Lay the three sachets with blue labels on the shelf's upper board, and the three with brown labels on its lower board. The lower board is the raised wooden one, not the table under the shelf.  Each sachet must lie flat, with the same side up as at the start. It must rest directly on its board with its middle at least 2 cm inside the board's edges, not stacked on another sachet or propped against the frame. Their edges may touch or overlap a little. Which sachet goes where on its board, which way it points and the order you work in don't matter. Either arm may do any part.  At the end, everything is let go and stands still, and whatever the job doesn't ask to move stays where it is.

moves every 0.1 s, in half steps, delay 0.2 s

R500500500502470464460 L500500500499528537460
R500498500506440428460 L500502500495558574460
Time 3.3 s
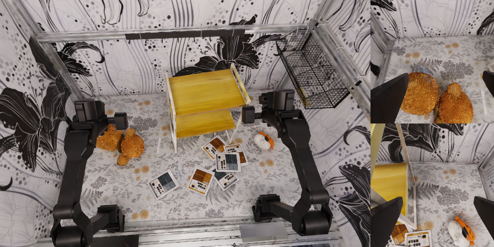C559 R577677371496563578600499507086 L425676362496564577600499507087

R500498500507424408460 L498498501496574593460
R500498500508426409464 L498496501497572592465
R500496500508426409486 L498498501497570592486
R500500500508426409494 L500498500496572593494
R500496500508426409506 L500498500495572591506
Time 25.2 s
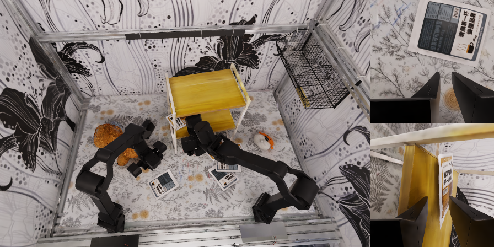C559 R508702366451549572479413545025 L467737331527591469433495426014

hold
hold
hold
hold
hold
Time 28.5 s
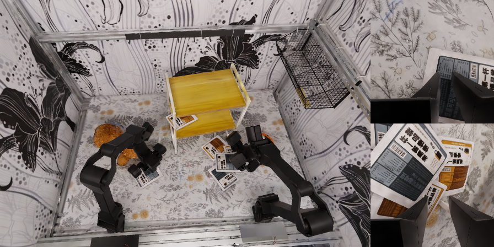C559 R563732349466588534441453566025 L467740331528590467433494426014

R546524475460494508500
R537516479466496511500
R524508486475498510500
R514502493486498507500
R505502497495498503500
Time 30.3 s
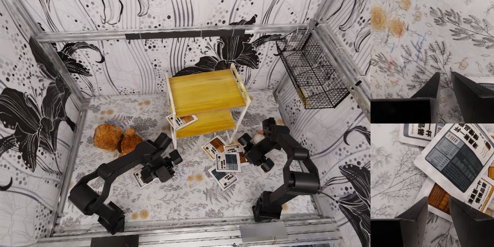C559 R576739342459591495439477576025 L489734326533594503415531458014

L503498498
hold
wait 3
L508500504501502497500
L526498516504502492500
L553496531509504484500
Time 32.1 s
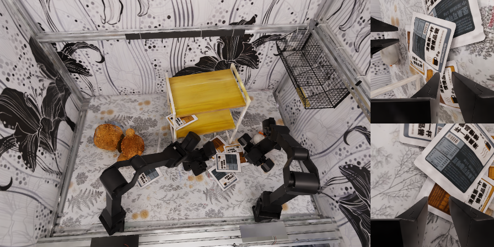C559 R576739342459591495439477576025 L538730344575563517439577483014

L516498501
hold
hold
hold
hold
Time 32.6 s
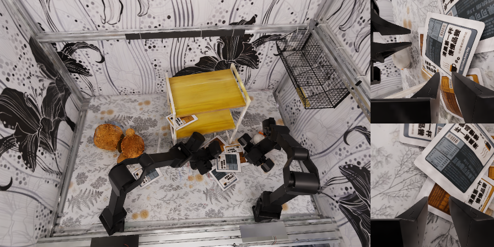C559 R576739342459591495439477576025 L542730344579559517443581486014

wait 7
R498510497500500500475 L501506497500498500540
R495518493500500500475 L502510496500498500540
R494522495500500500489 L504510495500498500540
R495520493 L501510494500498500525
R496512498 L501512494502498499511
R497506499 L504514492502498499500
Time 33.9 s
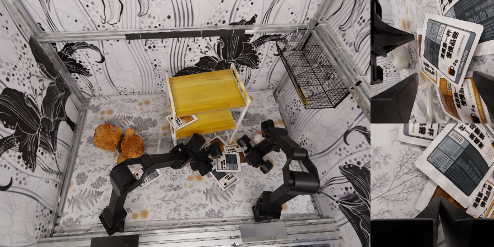C559 R575743341460591495439477575000 L543731344579559518443581485073

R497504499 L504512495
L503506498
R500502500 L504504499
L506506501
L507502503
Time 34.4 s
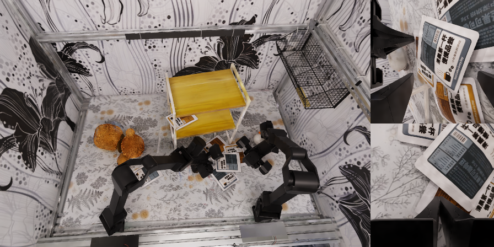C559 R575744340460591495439477575000 L543734343579558519444581485074

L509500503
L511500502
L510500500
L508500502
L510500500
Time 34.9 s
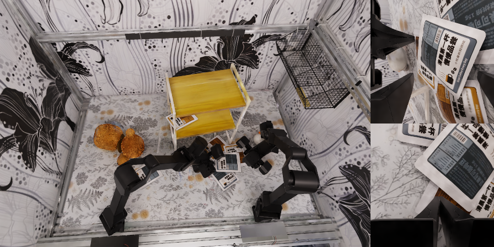C559 R575744340459591495439477575000 L545734343579558519444581485074

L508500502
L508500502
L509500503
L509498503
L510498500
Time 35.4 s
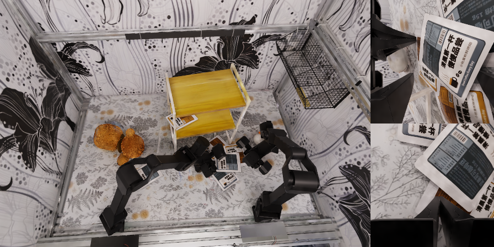C559 R575744340459591495439477576000 L548734344579558519444581485074

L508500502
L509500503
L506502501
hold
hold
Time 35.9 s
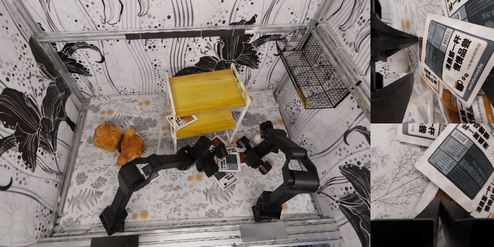C559 R575744340459591495439477576000 L550734344579558519444581485074

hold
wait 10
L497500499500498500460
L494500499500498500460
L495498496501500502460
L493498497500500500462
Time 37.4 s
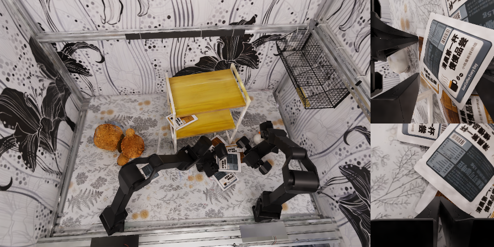C559 R575744340459591495439477576000 L549735344579558519444581484049

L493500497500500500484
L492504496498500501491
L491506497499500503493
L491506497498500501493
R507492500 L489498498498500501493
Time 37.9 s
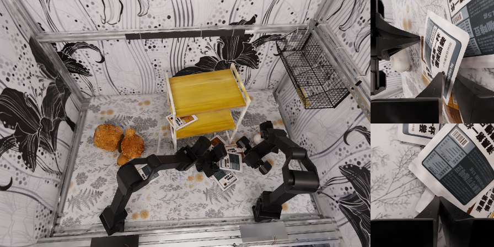C559 R575744340459591495439477576000 L548733344579558520444582485008

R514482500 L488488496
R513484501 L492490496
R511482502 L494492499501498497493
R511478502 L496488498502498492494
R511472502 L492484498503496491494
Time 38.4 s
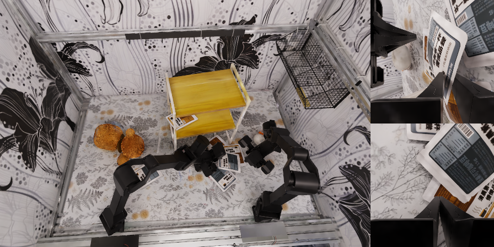C559 R577741340459591495439477576000 L547731343579558520444582484007

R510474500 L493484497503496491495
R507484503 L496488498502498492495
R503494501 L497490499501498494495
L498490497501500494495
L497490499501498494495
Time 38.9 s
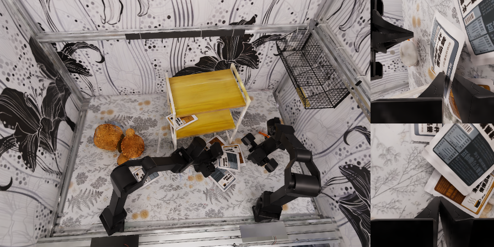C559 R579737340459591495439477576000 L545728343583551523451586485006

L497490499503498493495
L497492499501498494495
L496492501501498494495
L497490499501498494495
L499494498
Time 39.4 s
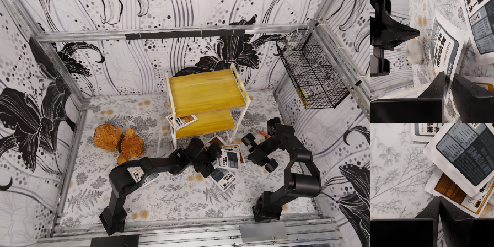C559 R579736340459591495439477576000 L545726343585547525455588485006

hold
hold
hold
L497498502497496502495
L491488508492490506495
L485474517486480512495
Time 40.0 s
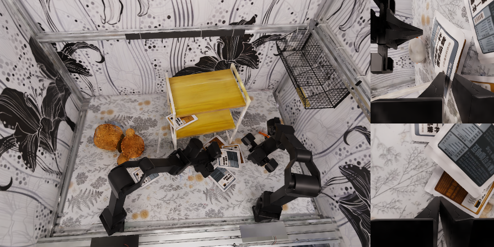C559 R579736340459591495439477576000 L544725343585546525457589485006

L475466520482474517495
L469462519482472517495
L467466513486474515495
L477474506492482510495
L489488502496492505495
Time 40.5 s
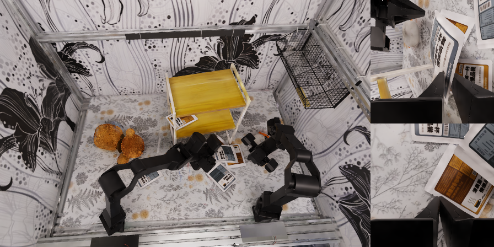C559 R579736340459591495439477576000 L538717347572560535451580464006

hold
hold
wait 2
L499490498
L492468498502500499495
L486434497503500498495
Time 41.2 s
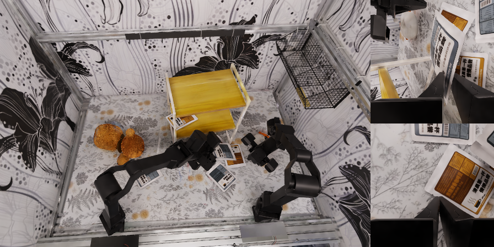C559 R579736340459591495439477576000 L537716348569562537451578461006

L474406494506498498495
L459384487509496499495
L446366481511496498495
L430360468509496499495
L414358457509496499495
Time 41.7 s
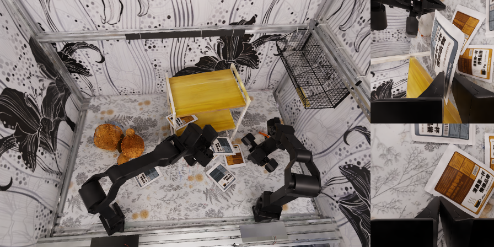C559 R579736340459591495439477576000 L529691345570559541453581464006

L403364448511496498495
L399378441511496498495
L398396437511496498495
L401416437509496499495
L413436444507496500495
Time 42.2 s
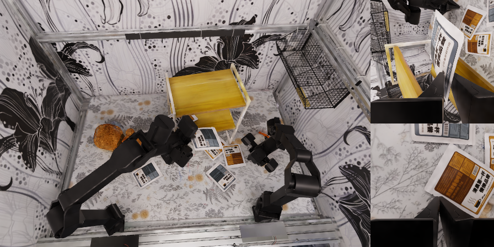C559 R579736340459591495439477576000 L509660334570554547456584469006

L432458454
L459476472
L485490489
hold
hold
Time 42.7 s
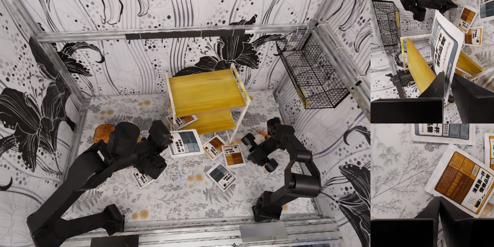C559 R579736340459591495439477576000 L492647323569551551457586472006

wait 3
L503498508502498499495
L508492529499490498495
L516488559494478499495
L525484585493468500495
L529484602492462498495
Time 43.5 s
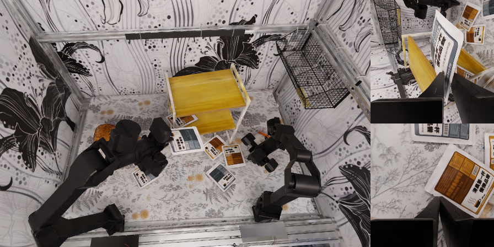C559 R579736340459591495439477576000 L494646328566551555459586469005

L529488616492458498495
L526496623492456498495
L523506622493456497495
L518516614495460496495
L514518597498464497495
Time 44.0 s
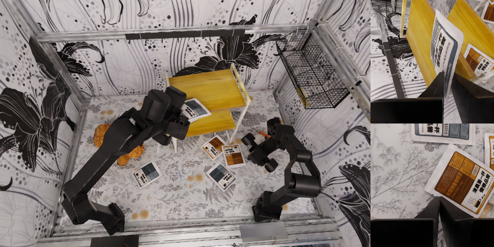C559 R579736340459591495439477576000 L500645356544555571474583451005

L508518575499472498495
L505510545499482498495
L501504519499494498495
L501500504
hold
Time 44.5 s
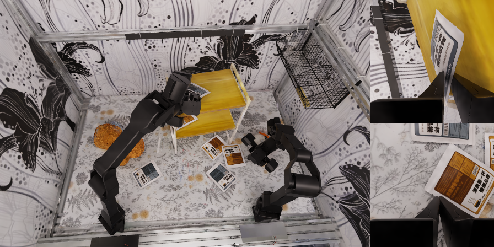C559 R579736340459591495439477576000 L502648372529556578486583446005

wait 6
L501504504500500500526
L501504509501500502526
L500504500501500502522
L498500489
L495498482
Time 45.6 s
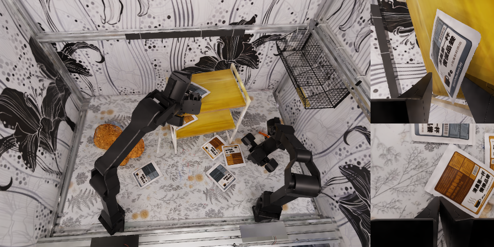C559 R579736340459591495439477576000 L502650373529556578485583446032

L491496484
L494498487
L495498486
L496498488
L496500491
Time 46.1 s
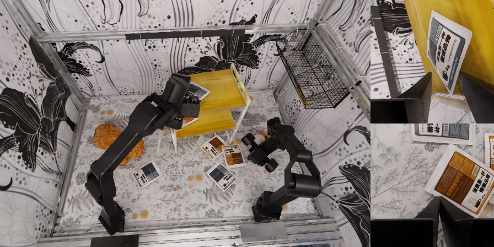C559 R579736340459591495439477576000 L501649370529556578485583446031

L496500491
L496498491
L497498492
L494492487
L494482480
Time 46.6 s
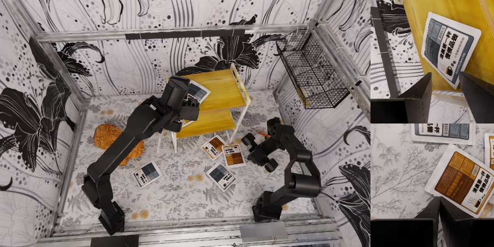C559 R579736340459591495439477576000 L500649367529556578485583446031

L494484485
L497492495
hold
hold
hold
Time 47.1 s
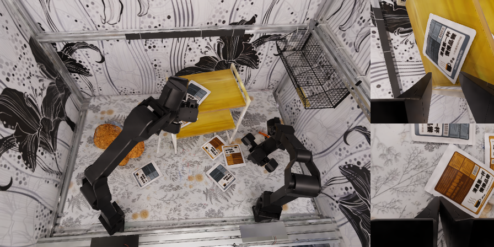C559 R579736340459591495439477576000 L499647365529556578485583446031

R502504506503500501500
R505514518513504498500
R508522533525508497500
R511526541534508496500
R512522543534508496500
R512516535529508497500
R508508522520506498500
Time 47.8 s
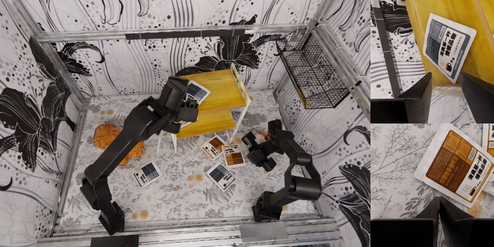C559 R581741349462591516441463572000 L499647365529556578485583446031

R503504508509502499500
hold
hold
hold
hold
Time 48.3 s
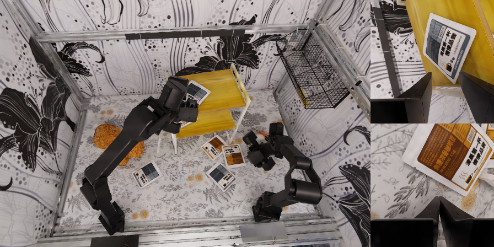C559 R582742352463590525443457570000 L499647365529556578485583446031

L528500481504512502500
L586502441515538507500
L626506401522560511500
L605506409521554510500
L548502453511526505500
L509500492
hold
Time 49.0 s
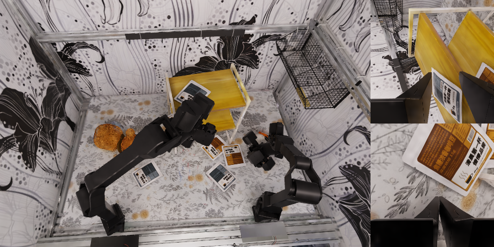C559 R582742352463590525443457570000 L520647349551549571465587465031

hold
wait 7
L508510502500502500500
L534540511497510502500
L569578518495522506500
L595618525492532510500
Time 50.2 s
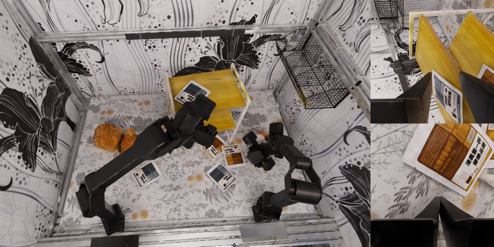C559 R582742352463590525443457570000 L522650350553549570464587466031

L606654524492540513500
L605678518491544511500
L592692507490546510500
L574696498488546508500
L553688485489546505500
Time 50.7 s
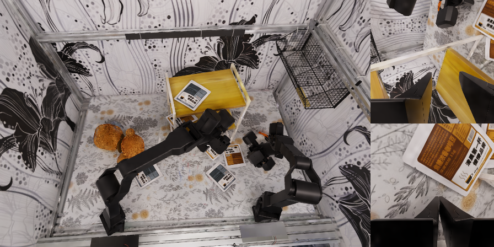C559 R582742352463590525443457570000 L547690354567559544446580474031

L532672476491540501500
L517642471494534499500
L506606474494526499500
L502562482497518499500
L500522493499506498500
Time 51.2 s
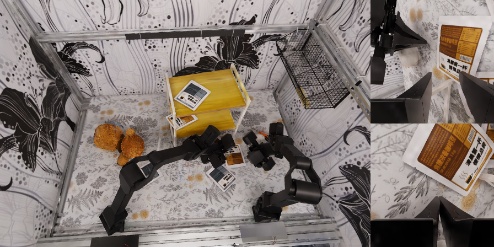C559 R582742352463590525443457570000 L555730349576563516438577486031

L501504497
hold
hold
hold
R496510498 L502502499500502500533
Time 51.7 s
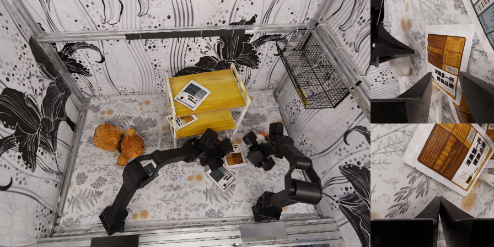C559 R582742352463590525443457570000 L554733348577563514438578487031

R493518497 L502506499500502500533
R494522499 L506504501500502500520
R496520501 L502508499
R496514501 L503508501
R497508499 L504510499
